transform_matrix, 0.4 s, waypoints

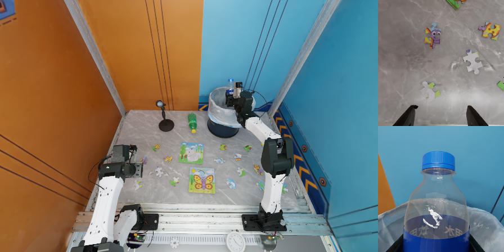R 632 -196 294, 98 16 -13, 16 -99 0, 56. L 205 322 153, 42 0 -91, 0 -100 0, 55. Camera -122 48 897, 64 1 -77, 1 -100 -1
right matrix: 0.127 0.158 0.979 0.632 0.023 -0.987 0.156 -0.196 0.992 0.002 -0.129 0.294; gripper: 0.056
left matrix: 0.908 -0.004 0.419 0.205 -0.003 -1.000 -0.002 0.322 0.419 0.000 -0.908 0.153; gripper: 0.055

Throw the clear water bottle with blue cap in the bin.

right matrix: 0.090 0.166 0.982 0.632 0.014 -0.986 0.165 -0.196 0.996 -0.002 -0.091 0.305; gripper: 0.051
left matrix: 0.909 -0.004 0.418 0.205 -0.003 -1.000 -0.002 0.322 0.418 0.001 -0.909 0.153; gripper: 0.054
